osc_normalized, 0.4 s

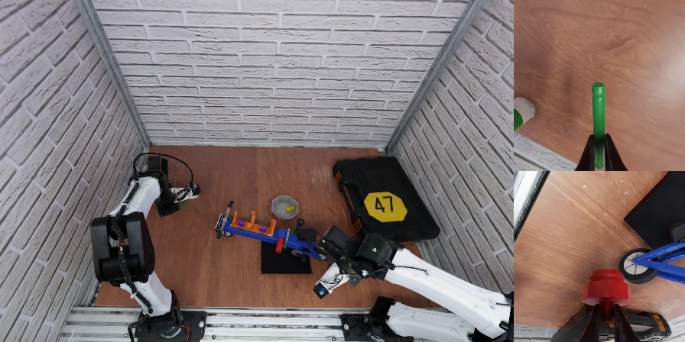R 147 -194 120, 29 -5 -96, 72 67 19, 13. L 358 366 86, 24 5 -97, -88 -41 -23, 8. Camera -115 66 891, 63 -1 -78, 1 -100 2

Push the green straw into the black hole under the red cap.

[0.171, -0.007, 0.298, 0.490, 0.191, -0.425, 1.00, 0.023, -0.520, 0.267, 0.086, -0.447, -0.212, 1.00]
